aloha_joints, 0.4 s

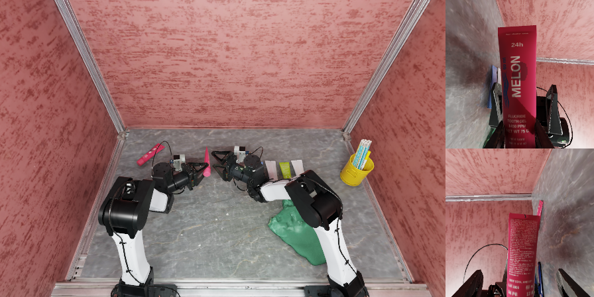R joints 34 131 74 53 -22 88, 460 91 128, 54 84 -9, -4 -8 -100, 74. L joints -6 112 40 63 48 -87, 421 128 129, 58 -81 -11, 10 -6 99, 27. Camera -113 64 898, 64 0 -77, 0 -100 1
[-0.109, 1.959, 0.707, 1.106, 0.829, -1.514, 0.28, 0.591, 2.289, 1.284, 0.917, -0.386, 1.540, 0.78]

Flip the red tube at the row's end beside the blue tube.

[-0.123, 2.002, 0.711, 1.273, 0.867, -1.577, 0.00, 0.612, 2.343, 1.359, 0.966, -0.355, 1.594, 0.79]
